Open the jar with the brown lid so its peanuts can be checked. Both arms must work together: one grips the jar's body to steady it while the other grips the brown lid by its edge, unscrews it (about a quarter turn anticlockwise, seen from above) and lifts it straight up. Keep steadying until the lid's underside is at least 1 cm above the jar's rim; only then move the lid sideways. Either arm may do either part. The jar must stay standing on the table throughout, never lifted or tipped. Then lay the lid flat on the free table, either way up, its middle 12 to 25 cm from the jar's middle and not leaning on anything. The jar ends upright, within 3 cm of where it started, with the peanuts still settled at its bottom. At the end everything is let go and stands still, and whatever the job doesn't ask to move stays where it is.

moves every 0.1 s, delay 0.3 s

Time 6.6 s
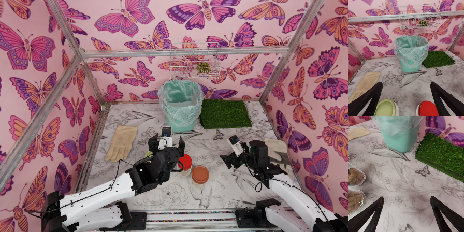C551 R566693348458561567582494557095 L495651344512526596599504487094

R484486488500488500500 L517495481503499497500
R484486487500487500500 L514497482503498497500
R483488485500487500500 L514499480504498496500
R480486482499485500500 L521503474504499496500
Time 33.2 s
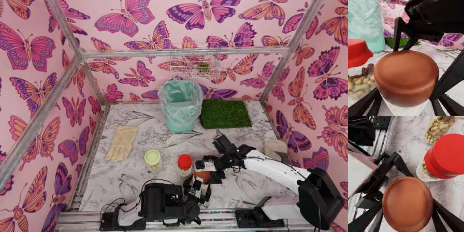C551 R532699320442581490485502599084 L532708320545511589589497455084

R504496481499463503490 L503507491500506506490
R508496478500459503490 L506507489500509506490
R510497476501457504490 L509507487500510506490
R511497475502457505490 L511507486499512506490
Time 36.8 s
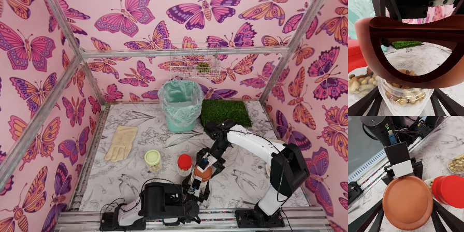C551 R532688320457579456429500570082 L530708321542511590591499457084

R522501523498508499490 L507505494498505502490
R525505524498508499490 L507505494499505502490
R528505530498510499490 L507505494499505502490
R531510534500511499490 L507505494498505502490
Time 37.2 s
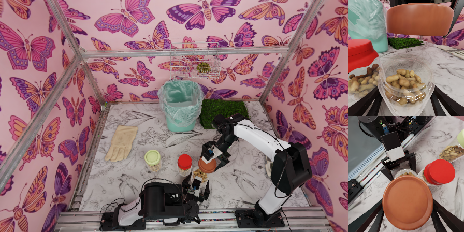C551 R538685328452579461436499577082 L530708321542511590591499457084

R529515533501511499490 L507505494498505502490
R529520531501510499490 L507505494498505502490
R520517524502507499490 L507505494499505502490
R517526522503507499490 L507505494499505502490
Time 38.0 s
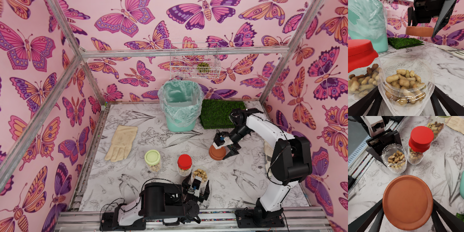C551 R553689345444578474454496589082 L530708321542511590591499457084

R507553512501514499490 L507505494498505502490
R503538512501510500490 L507505494498505502490
R503533510501508500490 L507505494499505502490
R502530506500506500490 L507505494499505502490
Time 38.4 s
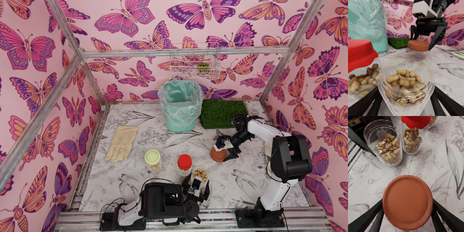C551 R557702347442579480463496593082 L530708321542511590590499457084

R503532500498505500490 L507505494498505502490
R503530498497505499490 L507505494498505502490
R503524500498504499490 L507505494499505502490
R503520499498503499490 L507505494499505502490
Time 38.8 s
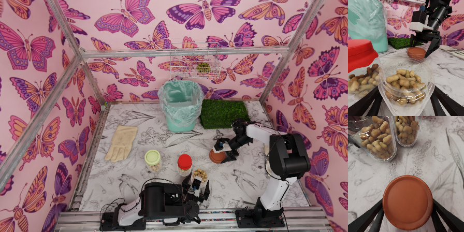C551 R557711349441579485469495595082 L530708321542511590590499457084

R503519498497503499490 L507505494498505502490
R503520495496503499490 L507505494498505502490
R504521494496503499490 L507505494499505502490
R504518495496502499490 L507505494499505502490
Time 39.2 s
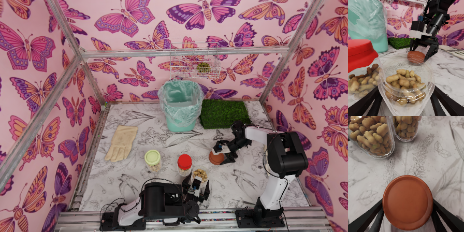C551 R557715349440579485470495595082 L530708321542511590590499457084

R504517495496502499490 L507505494498505502490
R504516495496502499490 L507505494498505502490
R503514495497502499490 L507505494499505502490
R503513495497502499490 L507505494499505502490
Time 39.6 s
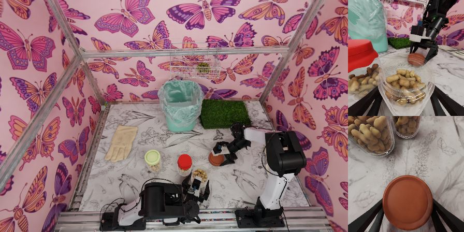C551 R557718349441579484471497596082 L530708321542511590590499457084

R504512495497502499490 L507505494498505502490
R503511495497502499490 L507505494498505502490
R503511495497502499490 L507505494499505502490
R503511495497502499490 L507505494499505502490
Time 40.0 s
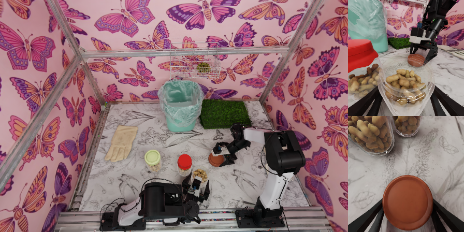C551 R557719349441579484471497596082 L530708321542511590590499457084

R504511495497502499490 L507505494498505502490
R504511494497502499490 L507505494498505502490
R503510495497502499490 L507505494499505502490
R503508497 L507505494499505502490
R502507498 L507505494498505502490
R502507497 L507505494498505502490
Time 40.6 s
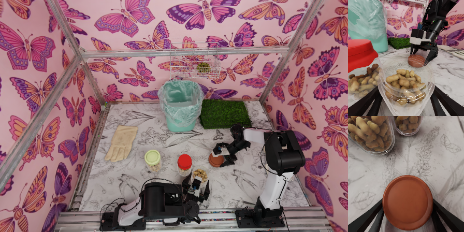C551 R557720348441579484471498596082 L530708321542511590590499457084

R502507497 L507505494499505502490
R503507497 L507505494499505502490
R503507497 L507505494498505502490
R502507497 L507505494498505502490
R502507497 L507505494499505502490
R503507497 L507505494499505502490
R503507497 L507505494498505502490
R503507497 L507505494498505502490
R503507497 L507505494499505502490
R503507497 L507505494499505502490
R502506497 L507505494498505502490
R502505497 L507505494498505502490
R501505497 L507505494499505502490
R501505497 L507505494499505502490
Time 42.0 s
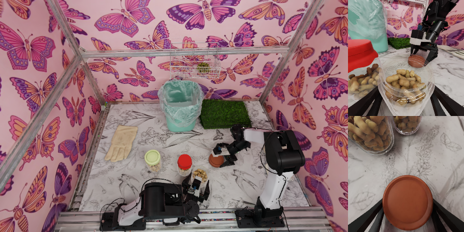C551 R558720348440578484472499596082 L530708321542511590590499457084

R501505497 L507505494498505502490
R501502498499499499514 L503501497499503501514
R500500499499499499513 L499496500500500500512
R500500499499499499511 L499496499500500500511
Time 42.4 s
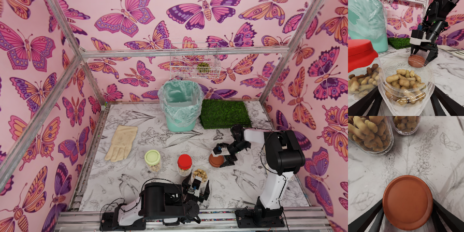C551 R558720348440578484473499596082 L530708321542511590590499457084

L499492500
R501497500500500498500 L499489498501498496500
R501495500500501498500 L499488497501499495500
R503486500500504498500 L499487493500500495500
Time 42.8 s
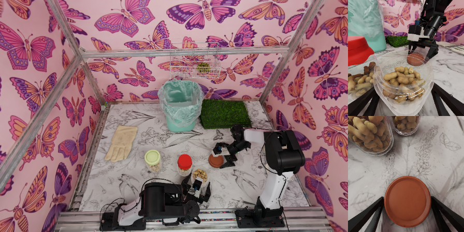C551 R558720348439578484474499596094 L530710320545514588589503455094

R504478501500508498500 L498486490500500495500
R508466501501513498500 L495483484500502494500
R511459502501516498500 L493479481500503493500
R510467502501514499500 L494477486500501492500
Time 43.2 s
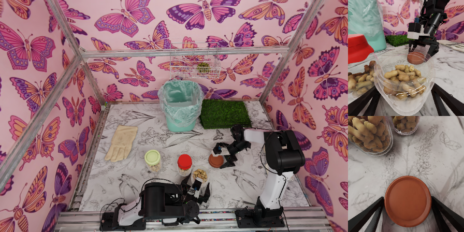C551 R558720348440578484475501597094 L530711320545515588589505454094

R510473500499513499500 L494474487500501491500
R510479497498511499500 L492474487500501491500
R510478497499511499500 L489475485500502491500
R507481499500508499500 L493477490500501491500
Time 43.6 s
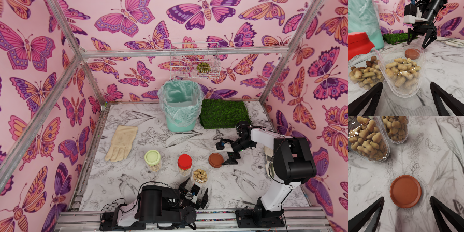C551 R560710349439579494488499599094 L528711314550517585586506449094

R505485499501506499500 L495477493500500491500
R504490499500504500500 L496475494501499490500
R505490499501504500500 L496474493501500490500
R504489500502503500500 L496475493501500490500
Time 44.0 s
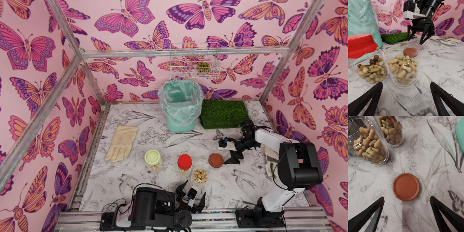C551 R563706349439579498497501600094 L524710310554518582583507445094

R503488500502503500500 L496475495500499490500
R502489500503502500500 L496474495500499490500
R502490500502502500500 L496475495500499490500
R501491500 L497479496501499491500
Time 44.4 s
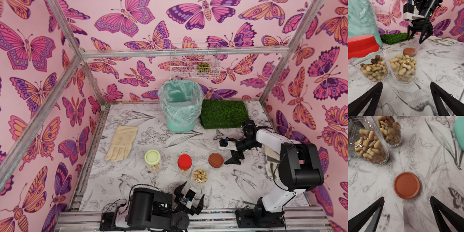C551 R564706348439579498500502600094 L523709308556518581581506442094

R501492501 L498482498501498492500
R501492501503501500500 L500481500501497491500
R501492501503501500500 L500482501501497492500
R501492501503501500500 L500482501501497492500
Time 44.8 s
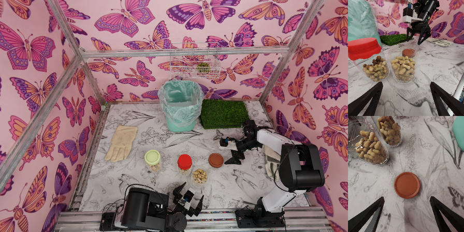C551 R564705348439579499501503600094 L522707306558518580580505441094

R501491501503501500500 L499483501501497492500
R501491501503500500500 L499483501501497492500
R501491502503500500500 L499483501501497492500
R501491502503500499500 L499483501501497493500
R501491502504501500500 L499484501501497493500
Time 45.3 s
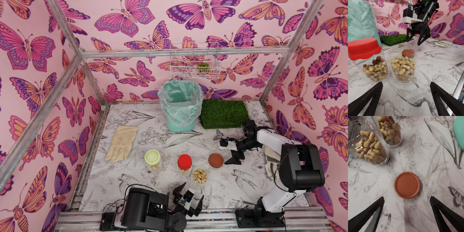C551 R564705348439579498501503600094 L522706306558517580580504440094

R501491502504501500500 L499484501501497493500
R501491502504500500500 L499484501501497493500
R501491503504500500500 L499484501501497493500
R501491503504500500500 L499484501501497493500
R501491503504500500500 L499485501501497494500
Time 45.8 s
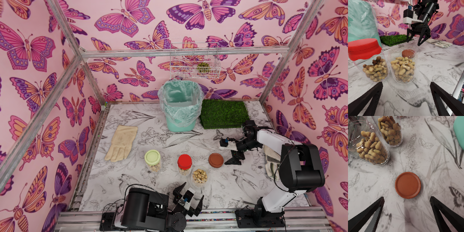C551 R564705348439579498501503600094 L522706306558517580580504440094

R501492503504501500500 L499487501500498495500
R501492503504501500500 L499491501500498497500
R501492503503500500500 L500495500
R501494502
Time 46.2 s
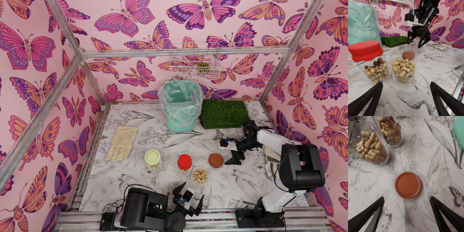C551 R564705348439579498501503600094 L522704306558514580581501442094

R501495502
R500495502
R500495502
R500495502
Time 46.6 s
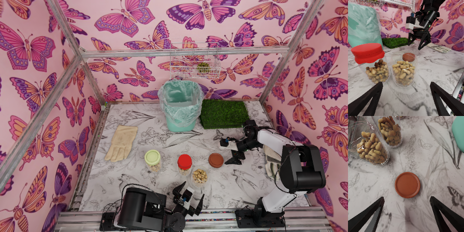C551 R564704348439579499502502600094 L522702306557513581582499442094

R500495502
R500495502
R500495502
R500495502
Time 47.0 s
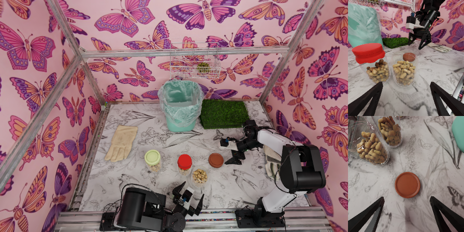C551 R564704348439579499502502600094 L521702306557513581582500443094

R500496502
R500498502
R500499502
R500499502
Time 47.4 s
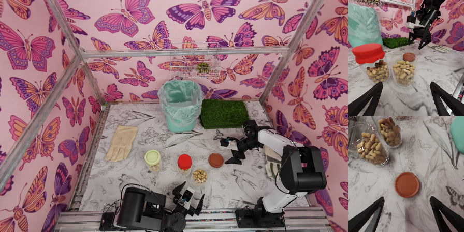C551 R564703348439579500502501600094 L522702306557513581582500443094

R500499502
R500499502
R500499502
R500499502
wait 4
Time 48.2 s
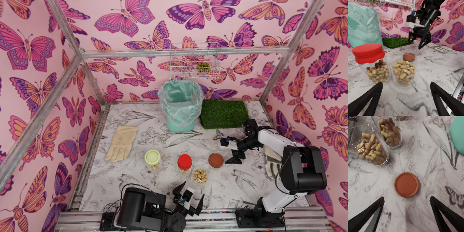C551 R564703348439579501502501600094 L522702306557513581582500443094

hold
hold
hold
hold
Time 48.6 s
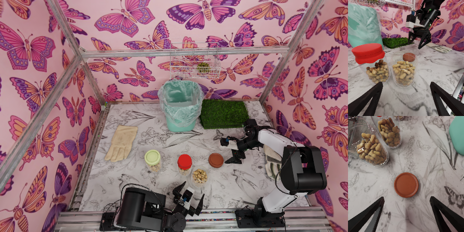C551 R564703348439579501502500600094 L522702306557513581582500443094

done
